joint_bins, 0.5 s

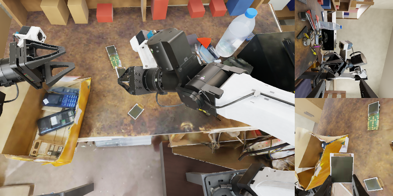R joints 38 90 59 -12 -18 36, 310 -3 156, 36 68 -64, 29 -73 -61, 33. L joints -2 92 42 50 77 -91, 338 132 234, 18 -98 0, 3 0 100, 57. Camera 86 -17 590, 36 -8 -93, -11 -99 4

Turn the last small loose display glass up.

143 160 158 88 156 79 83 128 129 129 128 128 128 157
